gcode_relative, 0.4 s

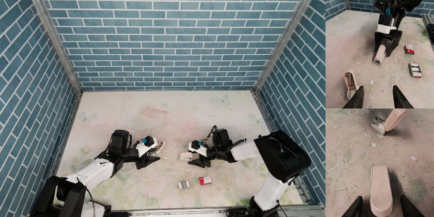R 267 -79 17, 13 81 -57, 99 -16 -1, 55. L 237 92 119, 23 -88 -42, -96 -26 1, 43. Camera -142 87 880, 64 -3 -77, -3 -100 2

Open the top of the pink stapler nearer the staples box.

T1 G91 G1 X-0.1 Y-0.4 Z0.6 A0.1 B-0.1 C0.0 S55.0
T2 G91 G1 X0.0 Y0.0 Z0.0 A0.0 B0.0 C0.0 S44.9
